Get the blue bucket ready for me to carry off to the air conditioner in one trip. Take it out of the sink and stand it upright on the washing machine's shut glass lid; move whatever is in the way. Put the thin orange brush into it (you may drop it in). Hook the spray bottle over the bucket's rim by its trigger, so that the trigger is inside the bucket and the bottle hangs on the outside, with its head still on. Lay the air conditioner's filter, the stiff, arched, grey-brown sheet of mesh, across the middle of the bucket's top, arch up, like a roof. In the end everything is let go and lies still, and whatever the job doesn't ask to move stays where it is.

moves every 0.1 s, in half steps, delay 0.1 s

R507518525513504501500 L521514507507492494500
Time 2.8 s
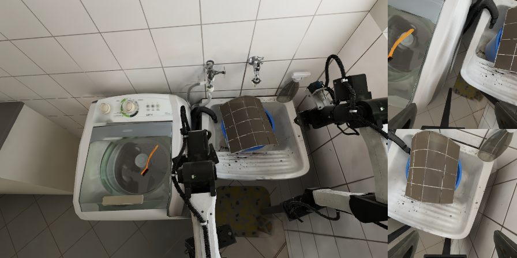C563 R591663341483588545595501532094 L482665303480587546594503535094

R514536548526506500500 L542530514515484487500
R515536555530506500500 L548530515519482486500
R521518572545510502500 L550518520529476484485
R523504588556510502500 L548506525538468484485
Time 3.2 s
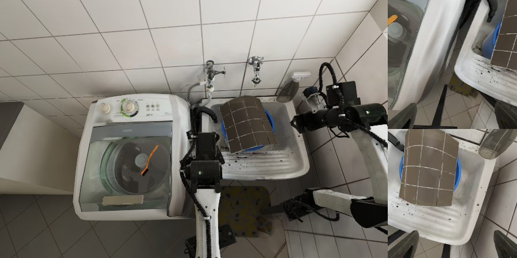C563 R592674346484586549595500530094 L490674304484588545592496539088

R522502579554510502500 L542502525535470485492
R521502586556510502500 L544506528536468483485
R523498593560512502500 L545510533539464480485
R523492582556512502500 L540506528536468483492
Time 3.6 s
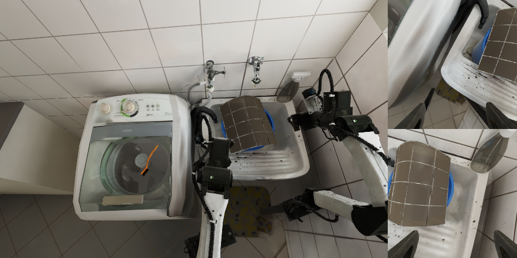C563 R594683355485576563596497526094 L500680306486585552586485548066

R526488586557514503500 L542504529539468480485
R528484591563516506500 L544502534542466479485
R528480580557514505500 L540502528538470482492
R529482583559516506500 L543502532540468478487
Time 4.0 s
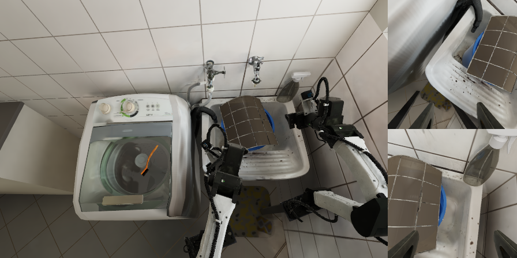C563 R597690363488564576598494521094 L508687308487580558579473555051

R530484592562516508500 L546504535544466475487
R527490579553514508500 L537498529538472477493
R529494578553516508500 L544498530541470476500
R533480584563518510500 L548498534545468472500
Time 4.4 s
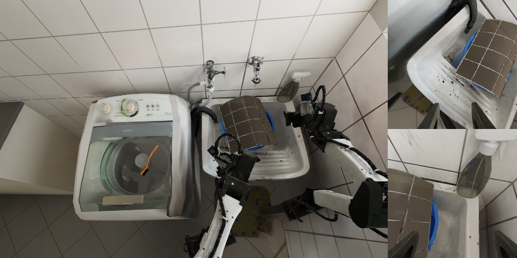C563 R600697372490550586599493515094 L516693311488574566570459559039

R530474572558516508500 L542498529538474477500
R532478573557516510500 L541504531539472476500
R534468578563516510500 L545506537542470475500
R531464570559514510500 L542510529536474478500
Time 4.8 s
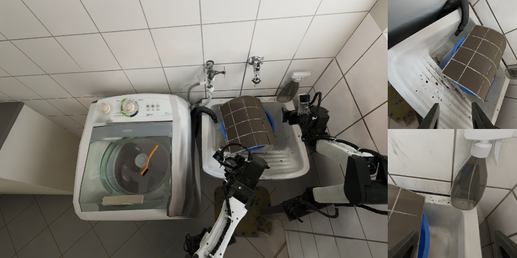C563 R603703383493533594599495509094 L524697313489565575559444558039

R532474566556514511500 L542512529534476478500
R532464571562514512500 L543504532540474474500
R531462570560514513500 L541504527536476477500
R528446551549512508500 L550514526540474474500
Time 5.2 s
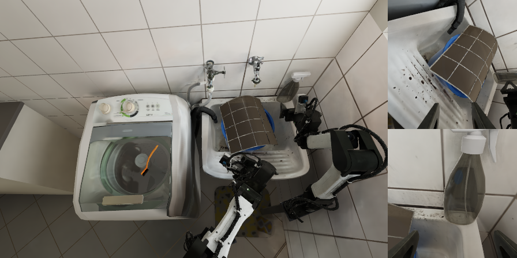C563 R605713391497520598600499504094 L532703316489558581549432555039

R521416533543508506500 L555514528544472469500
R517410521538506503500 L562520529548472466500
R517432516529506504500 L562520529551470463500
R516446514523506503500 L558512532554470460500
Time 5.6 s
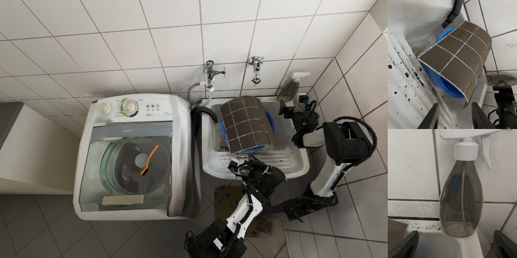C563 R606708394498509600600500502094 L542711318488547588537420548039

R514454513518506504500 L557508534555470459500
R513464510514504502500 L535490524545474467500
R508480506508502501500 L528486525542476468500
R504492502 L527478529542476468500
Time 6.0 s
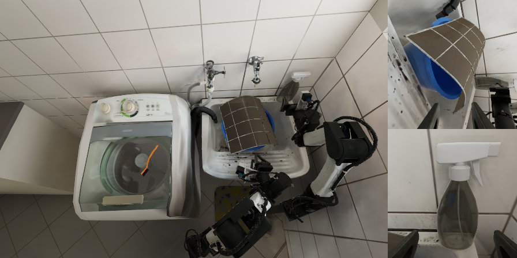C563 R608703395500501600600501500094 L550717322485532593523409535039

L531490529538478473500
L526486520529484478500
R497504501 L522476519529486480500
R497504501 L518474519526486481500
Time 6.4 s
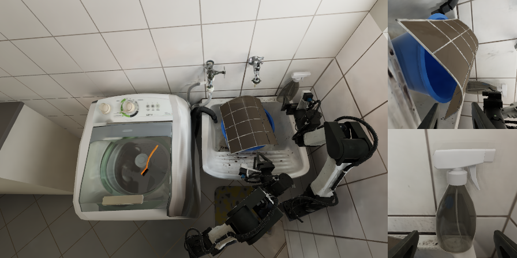C563 R608702396500500600600501500094 L553719325482522596513404525039

R498504499 L517486521522486485500
R498504499 L515494515519488491500
R498506499 L511494514517488492500
R498506499 L512494512516488494500
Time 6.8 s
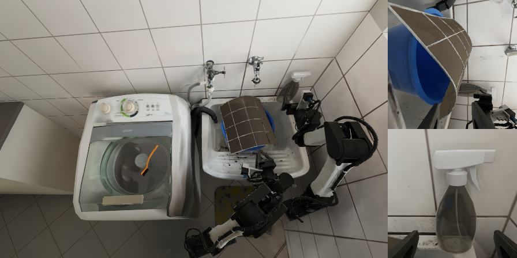C563 R608702396500500600600501500094 L555719328479516597505402518039

R498504499 L512494512516490494500
R498504499 L511494509513490495500
R498504499 L507494505510492498500
R498504499 L504492502507494499500
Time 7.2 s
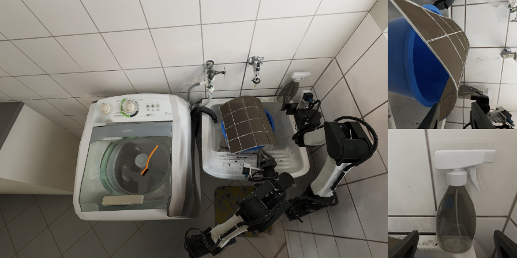C563 R608702396500500600600501500094 L556720330477512597502401513039

R498504499 L504490500504494500500
R498504499 L504494500504496502500
R498504499 L504496500503496503500
R498504499 L504500500
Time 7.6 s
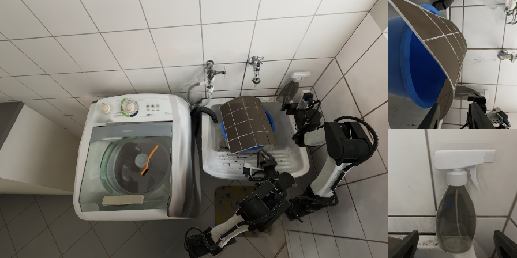C563 R608702396500500600600501500094 L557718330476510597501401511039

R498504499 L503502499
R500504500 L501502498
R500504500
hold
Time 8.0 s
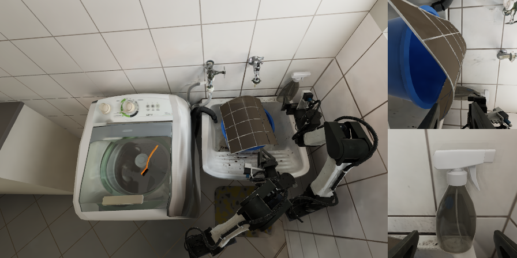C563 R608702396500501600600501500094 L557718330475509596502401510039

hold
hold
hold
hold
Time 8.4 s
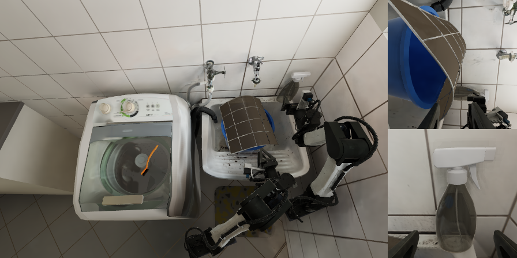C563 R608702396500501600600501500094 L557718330475509596502401510039

hold
R502498529 L496500520502494501500
R502498560502500501500 L492502538504490500500
R503498567 L490502544505488502500
R503510563 L480502546505484502494
R502518555 L471500551507482505494
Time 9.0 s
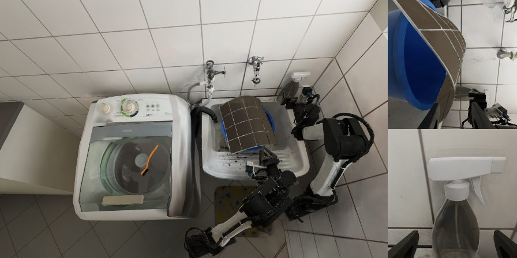C563 R609700405500498600600501500094 L559719334472507596502400508036

R501516548 L473498547507484503500
R500516539 L473498541505486504500
R500516524 L477498527503490503500
R501516518 L482496521504492502500
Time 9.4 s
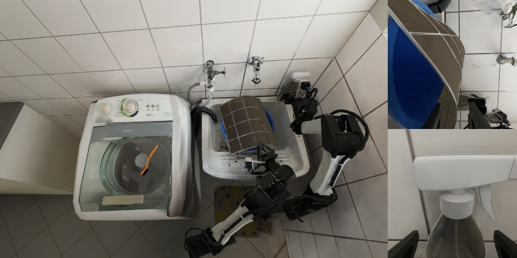C563 R609701411500499600600501500094 L557719340467504594503400505034

R500514511 L482494516502494501466
R501512507 L483494514499494502466
R500510504497502501460 L480484515499494502488
R500508504499502502460 L486480516
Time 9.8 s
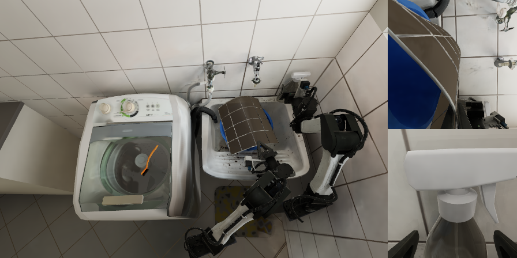C563 R609701412500500600600501500075 L555718342462502593504400503004

R500508504499502502460 L490474518
R505508504499502502460 L491464520
R503508503499502502460 L491458520
R502508501499502502460 L493456521
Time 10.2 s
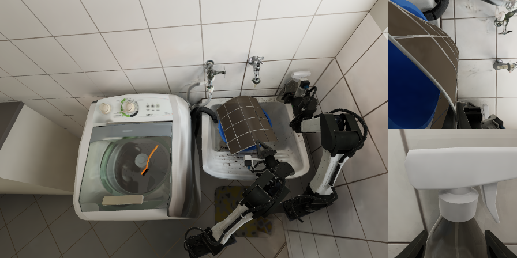C563 R609701413500500600600501500071 L554716342461502592503400503003

R502508501 L494460519
R503508499 L494464519
R503494493 L493450512500506500498
R501480487 L489436506504506502498
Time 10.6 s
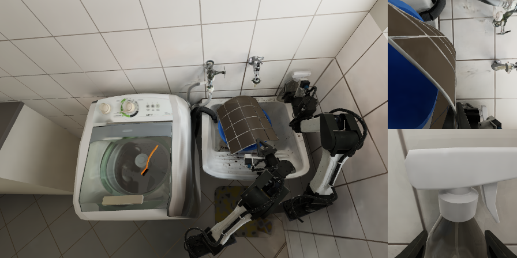C563 R609701413501499600600502499071 L554714343461502592504400504003

R500466470 L482422490505510502498
R499454452 L475412476507514503498
R499442432 L471404466511518500498
R497428427 L476398461515520496498
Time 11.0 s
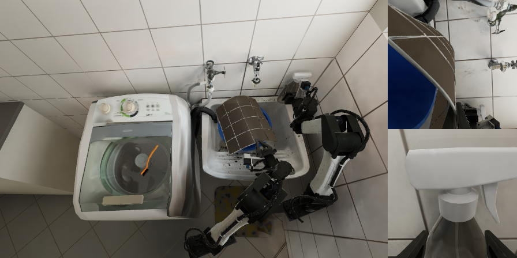C563 R609701408502504600600502498071 L551707340464501593508400504003

R497428446507498499490 L485416474514518493498
R496428470512498499490 L491436490511514494498
R496430485516498498490 L501456498509510495498
R495434487516498498490 L500466500506510496498
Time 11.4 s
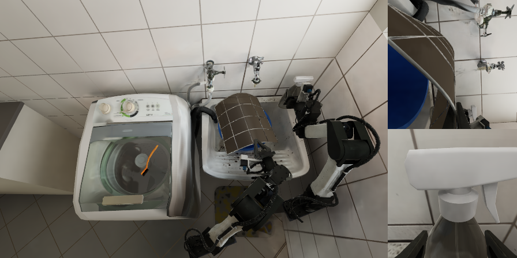C563 R609701403502509600600503498071 L549701337468498595508400501003

R497430488519498497490 L498466499507508494498
R497428488519498497490 L498468499507508494498
R496430489519498497490 L498468499507506494498
R497440492516498498490 L499474502506504496498
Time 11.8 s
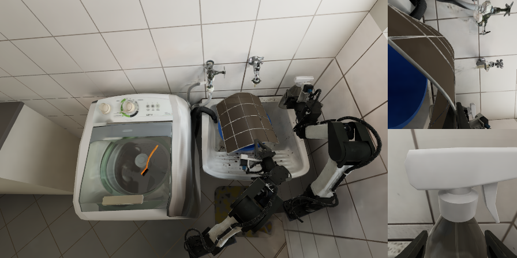C563 R609698402502507600600503498071 L549698336470497595507400499003

R497460497512498499490 L500486500
R498482499507498499490
R498494499 L497504501
hold
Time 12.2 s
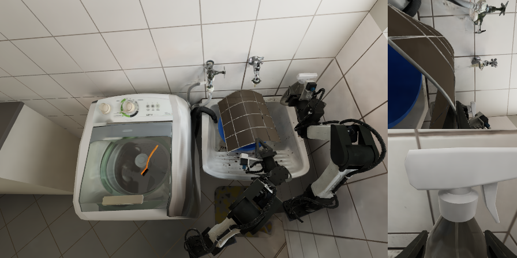C563 R609693401502502600600503498071 L550696336472496596506400497003

hold
hold
hold
hold
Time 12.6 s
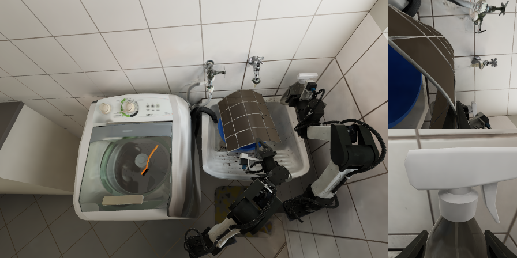C563 R609692401502501600600503498071 L550696336472496596506400497003

hold
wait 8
L489490476495502502498
L476478450491504505498
L465466430489506506498
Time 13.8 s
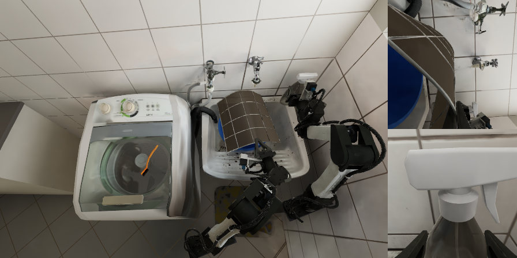C563 R609692401501501600600503499071 L547697334472497596508400499003

L479464447492504503498
R473496486501490498490 L485474445491506505498
R449488471501482498490 L482488442486504511498
R425478456501472498490 L470490428484504517498
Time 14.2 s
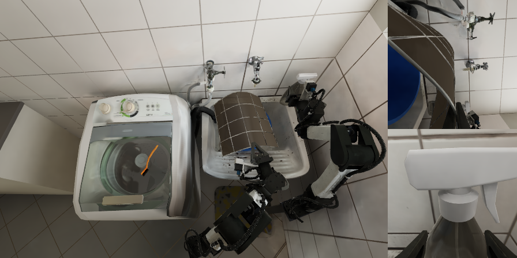C563 R608694400499503600600502501071 L542689326475498597509400501003

R436466466504476500490 L478486445488504512498
R427456466507474499490 L473484447488502512498
R425466461503472499490 L465490445486502518498
R414476452501468498490 L456486435484502521498
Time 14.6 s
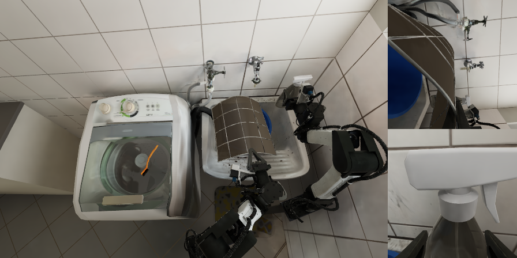C563 R598689395487500599599502513071 L537683317478500598512401503003

R429482462498474499490 L468488449488500517498
R431486463498474499490 L463490455489498521498
R428492460495474498490 L455498458485498529498
R417494451493470497490 L440492452486500531498
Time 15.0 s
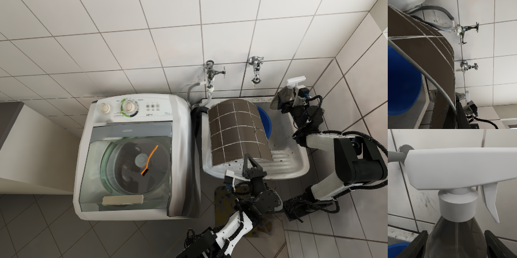C563 R588685389474497597597501526071 L530677310479500598515401503003

R432494461495474498490 L453490462490500524498
R432494461495474498490 L451496472487498525498
R430500461493474497490 L443506481485496530498
R419500451491470496490 L430502480484498532498
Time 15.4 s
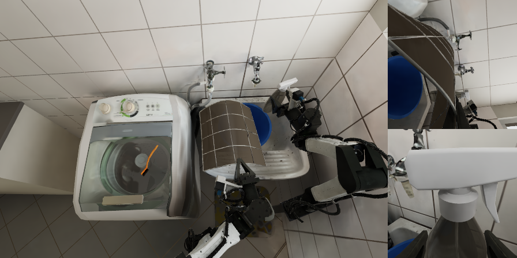C563 R577681384462497592592500538071 L521671305478499598518402503003

R431500459493474497490 L445504485486500527498
R433498460493474497490 L450512494482502525498
R430502461493474497490 L450522504480502526498
R420502454491470496490 L435520509478500525498
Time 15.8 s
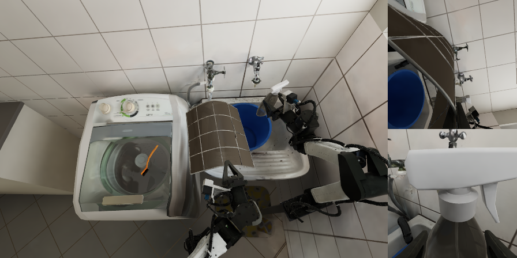C563 R566678378449496586586498550071 L509668303474499597524403506003

R432504461493476497490 L456514505483504519498
R434502462493476497490 L460508507485508513498
R432500461493476497490 L456502511486510511498
R419494456493470497490 L437496514488506508498
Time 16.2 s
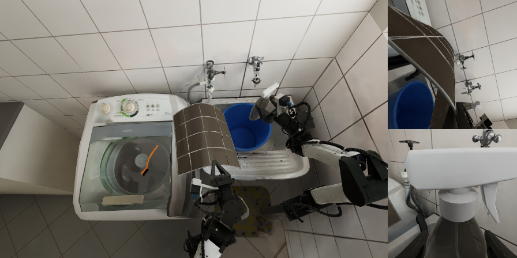C563 R555678373439497579579498561071 L497669304470502595529405511003

R433490464495476498490 L460492511490510507498
R436484468495476496490 L469480511497516503498
R430476470497476497490 L466476513500518500498
R417466466499472497490 L444472513503514497498
